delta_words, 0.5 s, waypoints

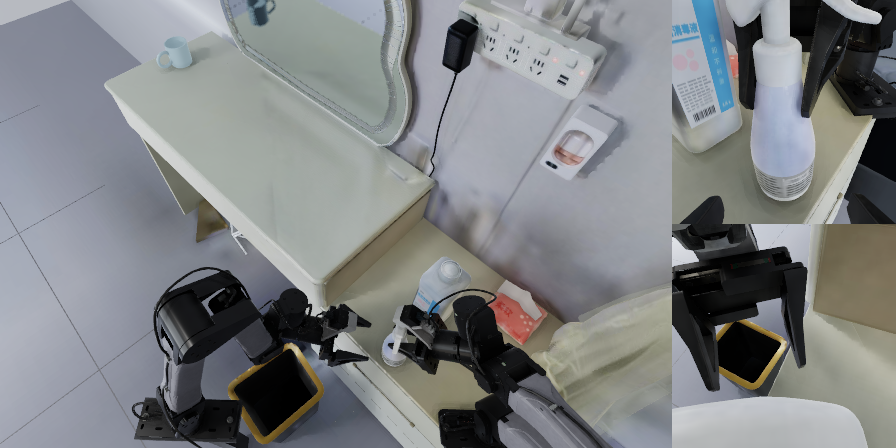R 126 823 269, -78 54 31, 39 3 92, 37. L 59 858 273, 97 20 -14, -14 -1 -99, 72. Camera 932, 0 83 56, 100 0 0

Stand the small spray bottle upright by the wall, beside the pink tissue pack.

R left 2 up 19 away 3 tipaway 2 tipleft 1 close 5 L tipaway 0
